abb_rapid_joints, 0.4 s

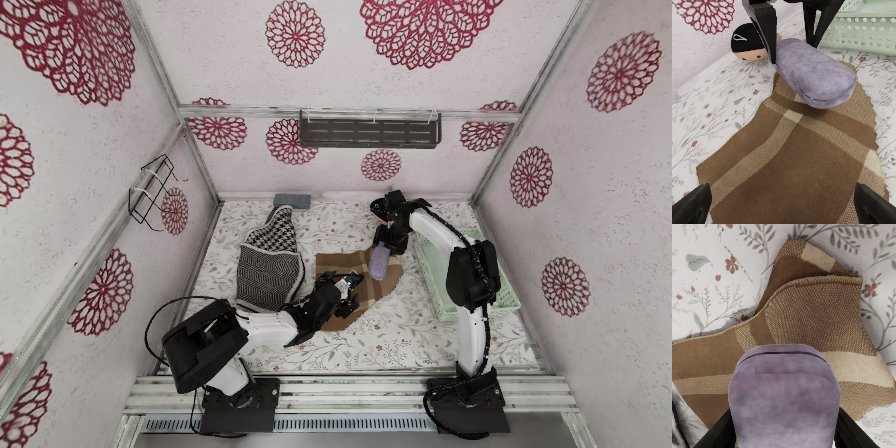R joints 19 123 106 -62 -11 38, 423 -116 103, 12 23 -97, -28 -93 -26, 61. L joints -54 86 29 29 -20 11, 278 24 116, 77 -47 -43, -62 -71 -33, 92. Camera -131 63 902, 64 -1 -77, 0 -100 2
T_ROB_R: MoveAbsJ [19.3,123.4,105.8,-61.5,-11.3,38.4], vmax, fine, tool0;
T_ROB_R: g_MoveTo 61.1;
T_ROB_L: MoveAbsJ [-53.9,86.2,29.0,29.4,-20.1,11.0], vmax, fine, tool0;
T_ROB_L: g_MoveTo 91.8;

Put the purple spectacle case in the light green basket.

T_ROB_R: MoveAbsJ [14.0,112.3,95.1,-64.4,-10.4,27.6], vmax, fine, tool0;
T_ROB_R: g_MoveTo 21.0;
T_ROB_L: MoveAbsJ [-55.5,79.0,24.5,22.8,-23.1,8.8], vmax, fine, tool0;
T_ROB_L: g_MoveTo 93.0;
